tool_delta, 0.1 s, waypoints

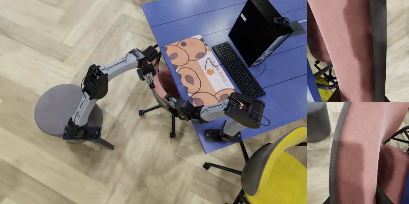R 99 963 369, -51 63 59, 62 -21 76, 45. L -25 933 530, 21 97 8, -91 23 -34, 42. Camera 978, 0 93 36, 100 0 0

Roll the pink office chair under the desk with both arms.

R499497500502500505490 L500498501501499504490
